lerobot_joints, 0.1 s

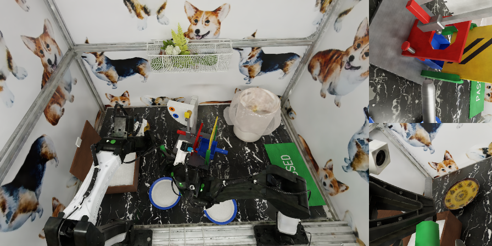R joints 72 106 64 37 44 42, 266 144 237, 88 47 -8, 33 -72 -61, 39. L joints -8 71 65 -43 34 -37, 302 165 247, 44 -63 -64, 7 -68 73, 8. Camera -128 69 894, 63 -1 -77, -3 -100 -1
{"right_j1.pos": 72.0, "right_j2.pos": 105.6, "right_j3.pos": 63.5, "right_j4.pos": 37.1, "right_j5.pos": 44.1, "right_j6.pos": 41.7, "right_grip.pos": 43, "left_j1.pos": -8.5, "left_j2.pos": 71.3, "left_j3.pos": 64.7, "left_j4.pos": -43.3, "left_j5.pos": 33.8, "left_j6.pos": -37.0, "left_grip.pos": 8}

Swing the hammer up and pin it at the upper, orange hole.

{"right_j1.pos": 71.9, "right_j2.pos": 105.5, "right_j3.pos": 63.3, "right_j4.pos": 37.2, "right_j5.pos": 43.6, "right_j6.pos": 41.6, "right_grip.pos": 0, "left_j1.pos": -8.5, "left_j2.pos": 71.3, "left_j3.pos": 64.6, "left_j4.pos": -43.3, "left_j5.pos": 33.8, "left_j6.pos": -37.0, "left_grip.pos": 0}
